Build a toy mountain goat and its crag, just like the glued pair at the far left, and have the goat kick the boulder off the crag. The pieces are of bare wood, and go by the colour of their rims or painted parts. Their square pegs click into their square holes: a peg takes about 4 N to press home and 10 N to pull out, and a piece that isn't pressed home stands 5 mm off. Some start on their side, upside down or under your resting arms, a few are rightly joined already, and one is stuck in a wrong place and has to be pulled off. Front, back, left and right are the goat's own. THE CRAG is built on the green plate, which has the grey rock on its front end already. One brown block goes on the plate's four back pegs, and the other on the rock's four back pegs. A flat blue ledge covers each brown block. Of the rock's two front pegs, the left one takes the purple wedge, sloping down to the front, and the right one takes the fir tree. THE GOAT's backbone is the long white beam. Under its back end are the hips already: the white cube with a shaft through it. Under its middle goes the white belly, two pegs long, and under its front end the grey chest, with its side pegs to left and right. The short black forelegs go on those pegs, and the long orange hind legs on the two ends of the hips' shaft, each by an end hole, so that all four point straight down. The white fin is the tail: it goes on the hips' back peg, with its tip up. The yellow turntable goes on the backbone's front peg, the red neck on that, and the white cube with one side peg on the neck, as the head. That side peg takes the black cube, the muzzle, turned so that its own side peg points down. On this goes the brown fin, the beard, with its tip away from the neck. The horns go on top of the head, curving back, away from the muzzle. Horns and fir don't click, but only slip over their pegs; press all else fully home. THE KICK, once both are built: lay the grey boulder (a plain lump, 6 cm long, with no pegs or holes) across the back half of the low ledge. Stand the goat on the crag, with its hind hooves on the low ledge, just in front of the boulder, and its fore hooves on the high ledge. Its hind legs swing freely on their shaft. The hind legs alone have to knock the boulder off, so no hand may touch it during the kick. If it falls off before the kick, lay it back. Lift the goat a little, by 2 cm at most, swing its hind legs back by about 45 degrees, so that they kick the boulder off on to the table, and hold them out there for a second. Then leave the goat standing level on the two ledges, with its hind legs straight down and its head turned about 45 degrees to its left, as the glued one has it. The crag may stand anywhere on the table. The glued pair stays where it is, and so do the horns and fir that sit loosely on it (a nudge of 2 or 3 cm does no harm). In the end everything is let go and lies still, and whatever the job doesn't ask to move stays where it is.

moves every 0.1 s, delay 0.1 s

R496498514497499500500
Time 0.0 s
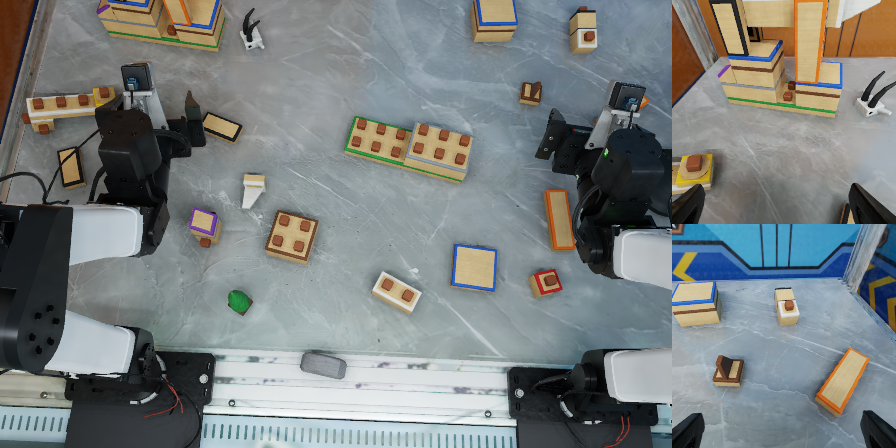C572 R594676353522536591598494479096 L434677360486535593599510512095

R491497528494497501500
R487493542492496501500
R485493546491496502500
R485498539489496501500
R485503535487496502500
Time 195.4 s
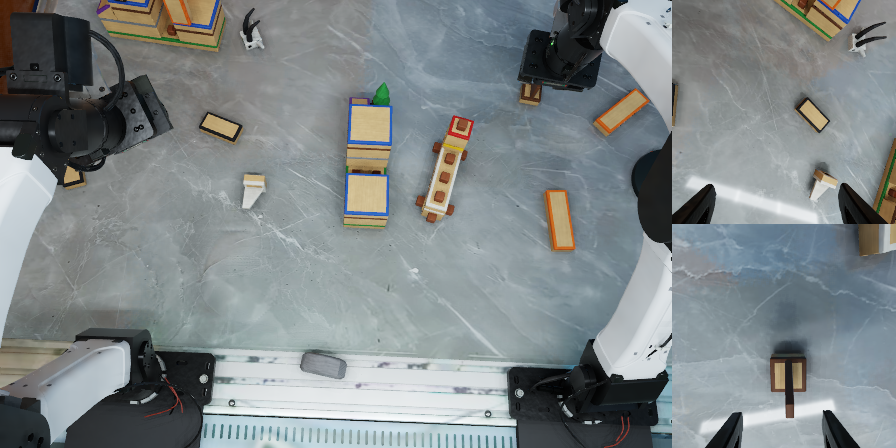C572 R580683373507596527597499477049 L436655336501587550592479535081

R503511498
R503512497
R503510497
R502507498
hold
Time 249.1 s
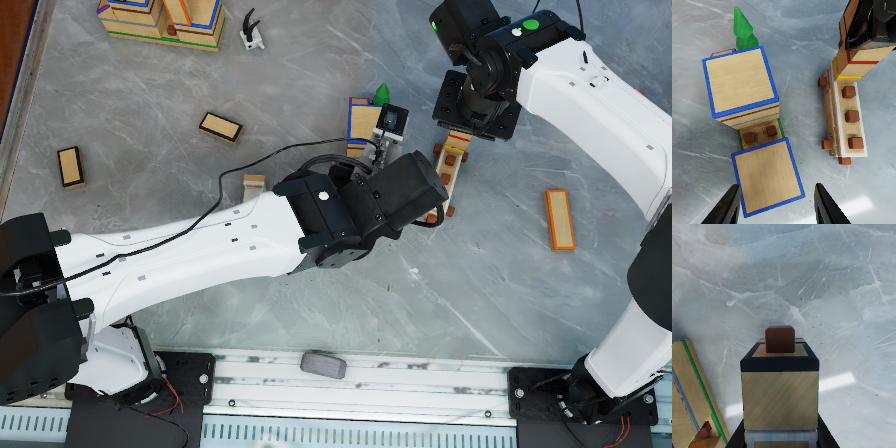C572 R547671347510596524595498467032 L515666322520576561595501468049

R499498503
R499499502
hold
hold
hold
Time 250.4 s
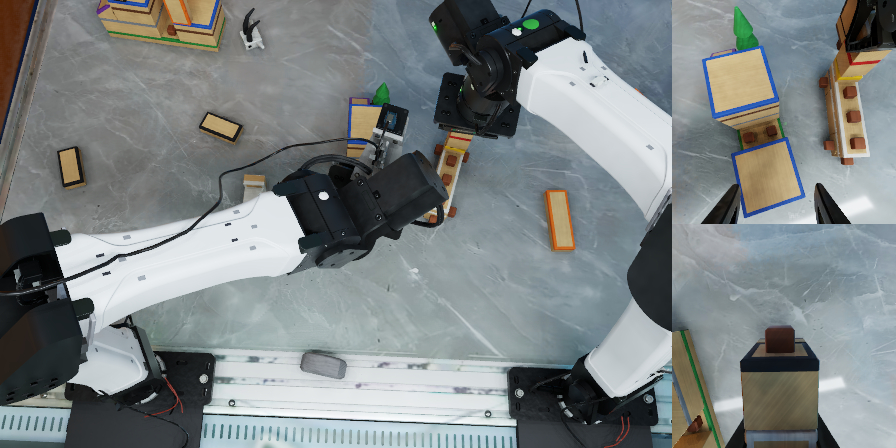C572 R546671347508596526598496482032 L515666322520576561595501468049

R505520485491471500490
R505521485491471499490
R505521485491470499490
R506521485491470499490
R506521484491470499490
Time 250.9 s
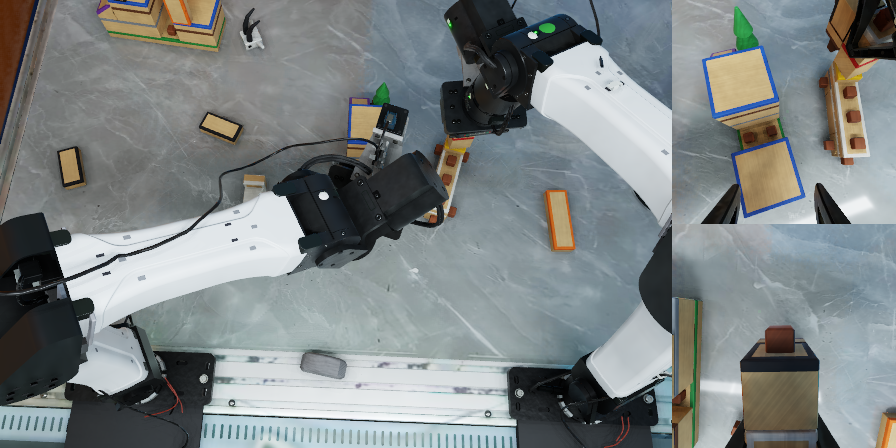C572 R546671347500597526599496515032 L515666322520576561595501468049

R506521484491471499490
R506521484491471499490
R506521484491478499490
R507521484491486499490
R502510493497492501490
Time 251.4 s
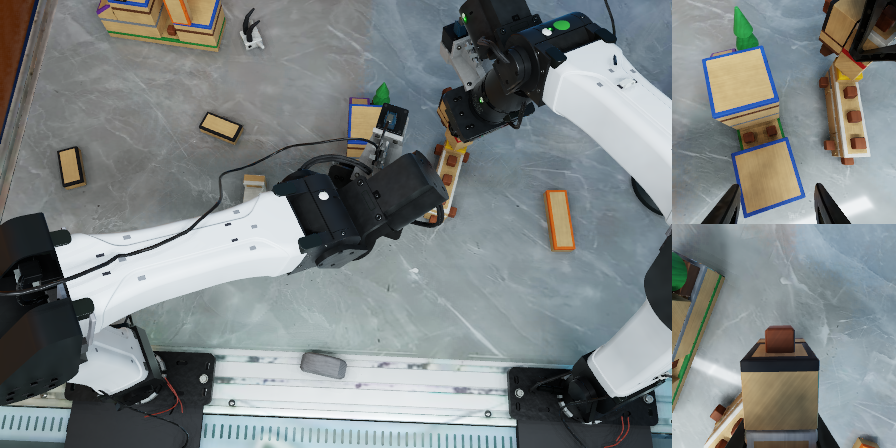C572 R546671347492597524591497542032 L515666322520576561595501468049

R499499501502495503490
R499499500501497503490
R500500500501498503490
R500500500501498503490
R500500500501498503490
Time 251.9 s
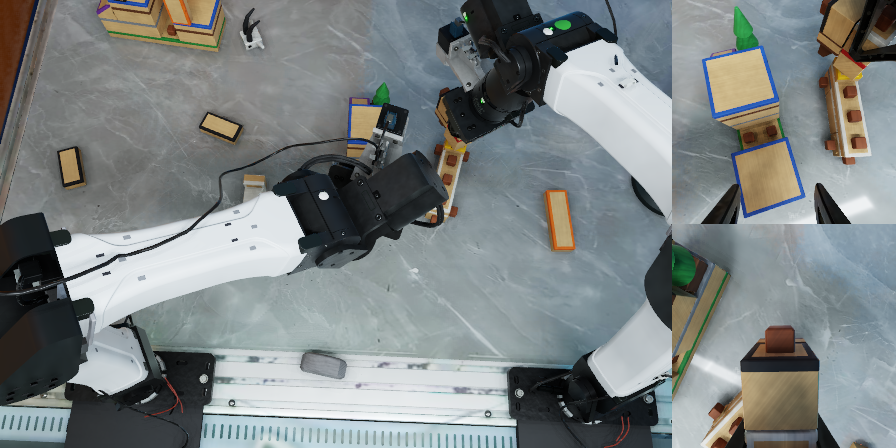C572 R546671347492597524589496545032 L515666322520576561595501468049

R500500500501499503518
R500500500501499503518
R500500500501499503517
R500500498
R499501497
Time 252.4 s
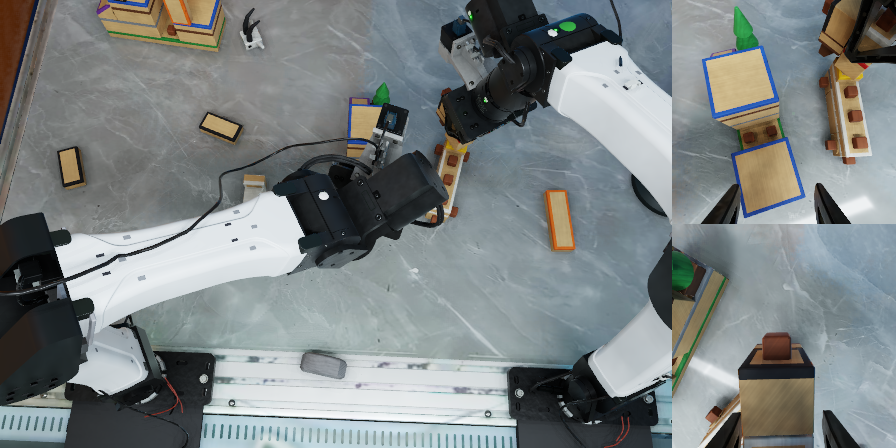C572 R547671348490596526589497545049 L515666322520576561595501468049

R498501497
R499502497
R500497497498501499500 L498491512502497500500
R501492496498501497500 L496482524503494499500
R501491496498502496500 L496481526504493499500
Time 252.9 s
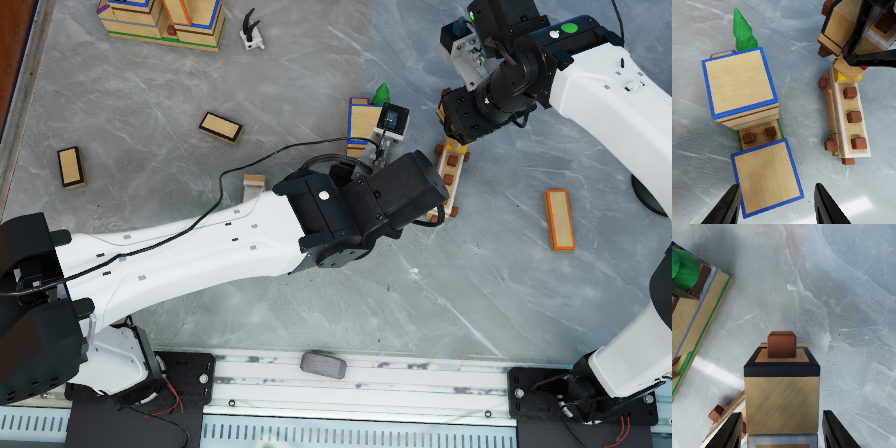C572 R546671347489596525589498546049 L516664323521575562595499468049

R501487497499502497500 L489479531504491501500
R501486497 L484480531504490503500
R503485496 L482477535504489504500
R502486498 L484482527504491504500
R502482498 L481483526504492504500
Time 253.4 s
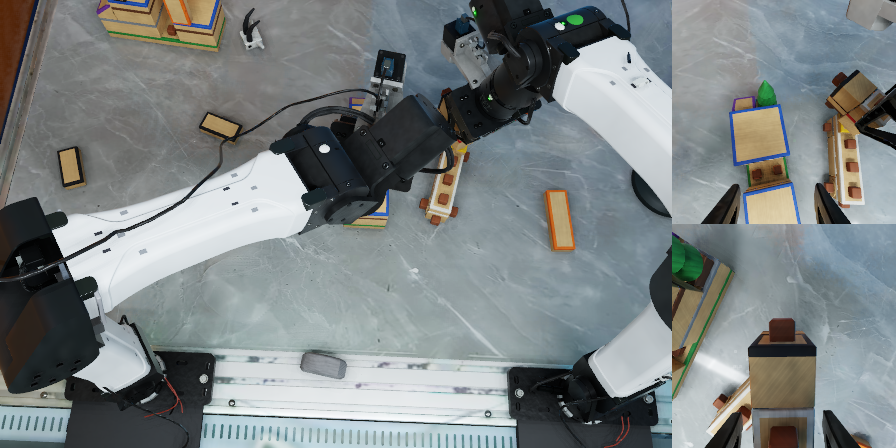C572 R547668346490597523589498545049 L515654337517571568598496480049

R502480497 L479483526504491505500
R502477496 L476478533504489504500
R502480496 L480481527504491504500
R502482496 L478483526504491504500
R502483496 L475484526503491505500
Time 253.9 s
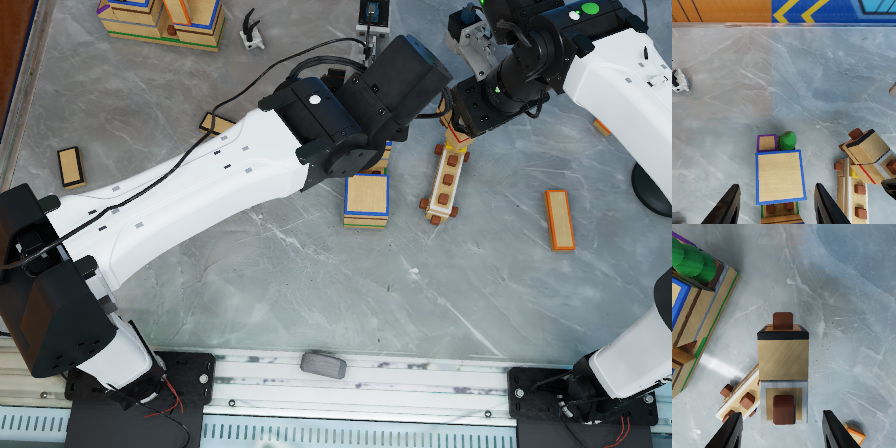C572 R547662345490597524589498545049 L511646347510567573599496489049

R502482496 L472481532504489505500
R501485497 L476485525503491505500
R501488498 L476498526503490505500
R501490499 L476511528503490505500
R500490501 L475517535504488505500
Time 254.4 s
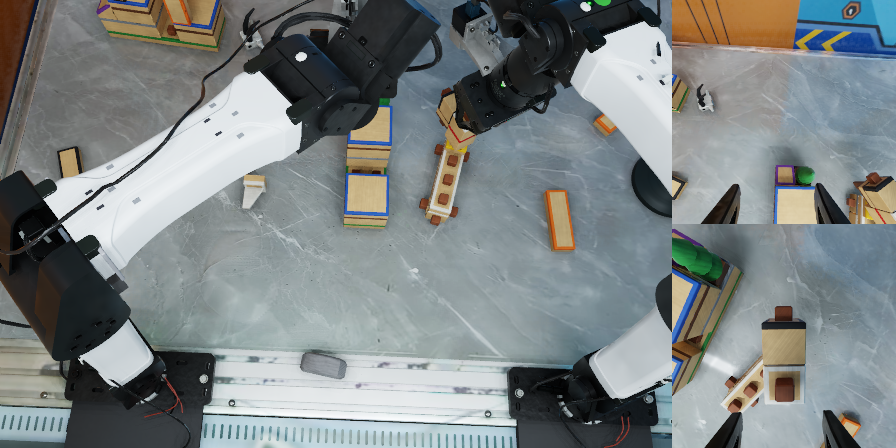C572 R548659344490597524589498545049 L504642358501564577600498501049

R500491501 L475523537505488503500
R500494501 L478527534506490503500
R501497500 L479532531506491502500
R501497500 L484524522504493502500
R500497501 L483525521505493502500
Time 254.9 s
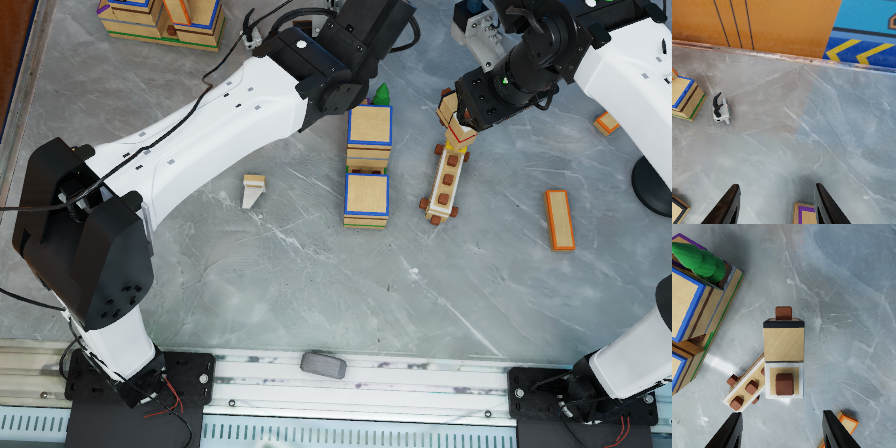C572 R547657344490597524589498545049 L497653370490561578599500513049

R500497501 L481525521506492502500
R500498501 L475533523506491502500
L478528519504492502500
R500503500 L477527517504492502500
R499503500 L476525517505492502500
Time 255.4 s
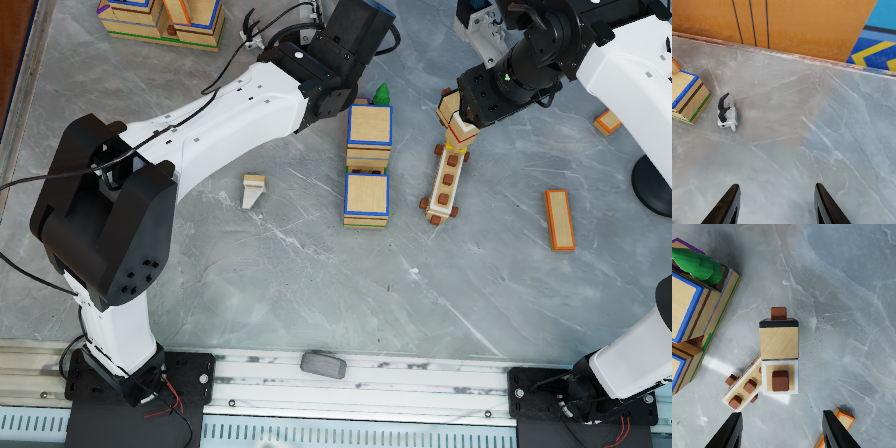C572 R548656344492596525590497544049 L492663377484558580598500520049

R499503501 L471531518505491502500
R499503501 L474528514504492503500
R500503501 L473528512504492503500
R500502501 L472526511505492502500
L467531512505491502500
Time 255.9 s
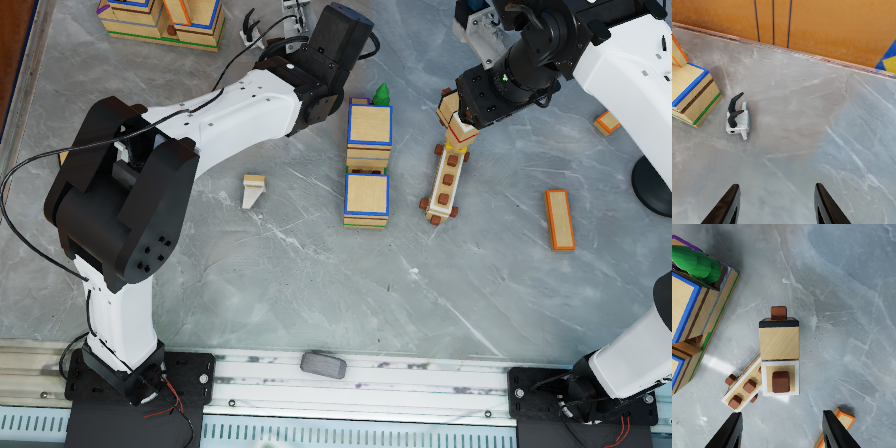C572 R548656344492597524590496544049 L485673382477555581596499528049

L471526509504492503500
L472525508503493503500
L476519508504494502500
L476519508504494502500
L474520506503494503500
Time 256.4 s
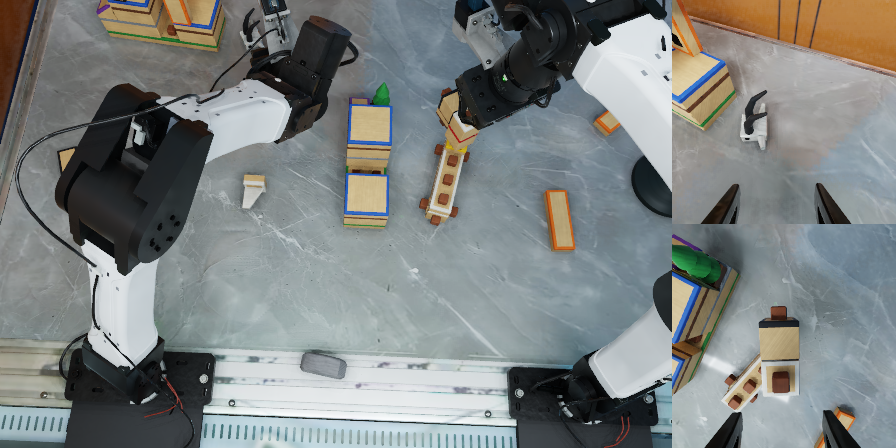C572 R548656344492597524590496544049 L476682386471552581594498535049

L479517503501495503500
L484513504501496503500
L487510506501497502500
L487510507500497502500
L487509507500498502500
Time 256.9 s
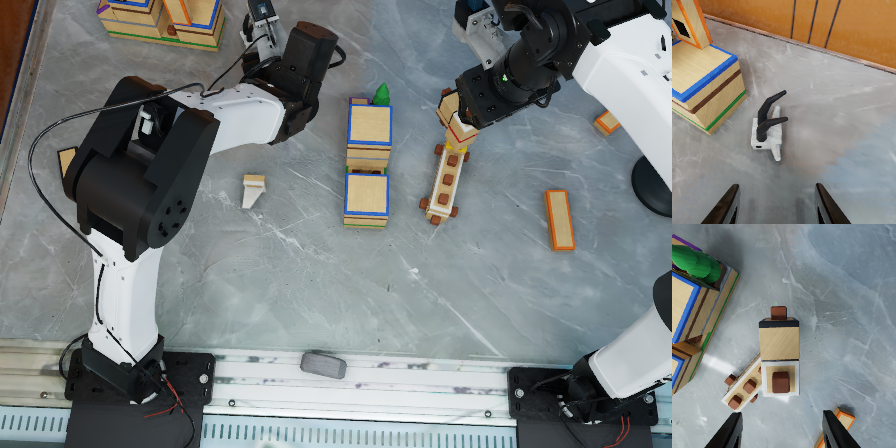C572 R548656344492597524590496544049 L472687388468551580592499538049

L488507508
L491505510
L492504510
L494503508
L495502505
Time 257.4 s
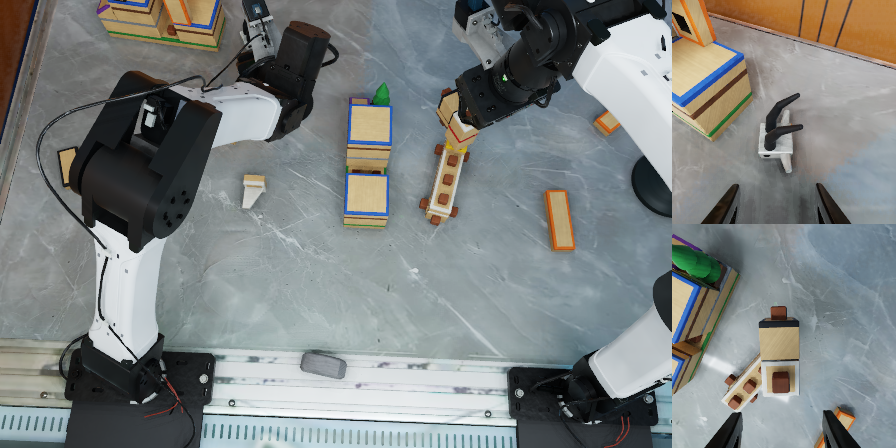C572 R548656344492597524590496544049 L469689390466550580592500539049

L497501504
L497502503
L497502503
L497502503
L497502502
L498501502
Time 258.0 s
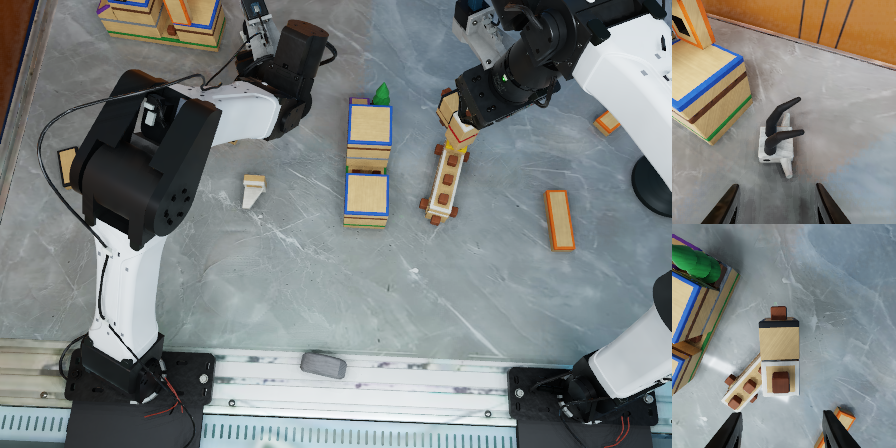C572 R548656344492597524590496544049 L469689391466550580592500539049

hold
hold
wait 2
L496504507500500501500
L493507513
L492508514499500502500
